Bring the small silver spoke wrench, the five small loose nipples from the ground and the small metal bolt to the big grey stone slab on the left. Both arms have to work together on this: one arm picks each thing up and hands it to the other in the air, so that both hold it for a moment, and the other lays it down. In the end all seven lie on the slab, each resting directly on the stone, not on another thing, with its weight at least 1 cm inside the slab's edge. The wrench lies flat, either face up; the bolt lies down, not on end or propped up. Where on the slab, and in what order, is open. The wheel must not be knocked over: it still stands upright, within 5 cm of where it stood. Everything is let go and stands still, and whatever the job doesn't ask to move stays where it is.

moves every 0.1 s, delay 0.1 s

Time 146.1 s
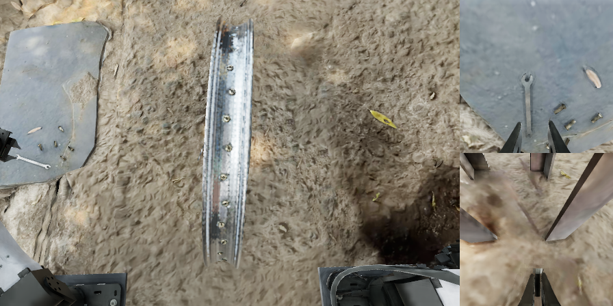C571 R640706223540561432421486440005 L338731333505599512529487595025

L502504498
L502505497
L503505497
R499502505 L503505497
R497503509 L502505497
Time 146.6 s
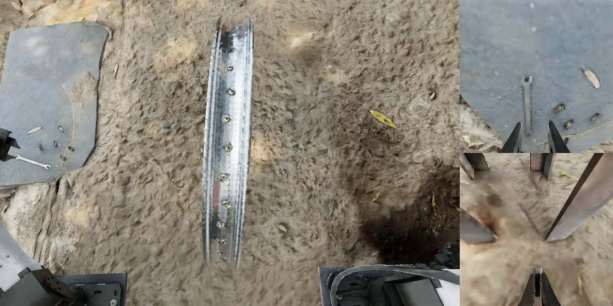C571 R640706223540561432421485440005 L338731333504599512529487595025

R496505518502500499495 L503505497
R497506524503501497495 L503505497
R496508528503502495495 L503505497
R494509529503504493495 L503505497
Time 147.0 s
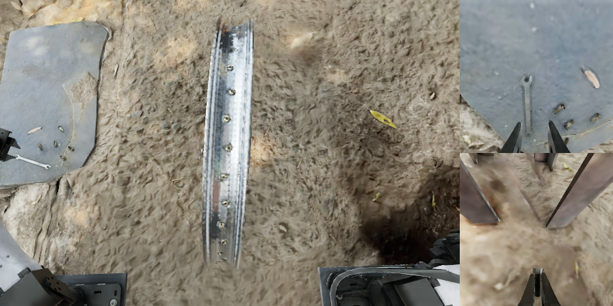C571 R636707231540563433425480437005 L338731333504599512529487595025

R493511526503505493495 L503505497
R491512522503505493495 L502504497
R494512516503505493495 L502504497
R495512512502505494495 L503504497
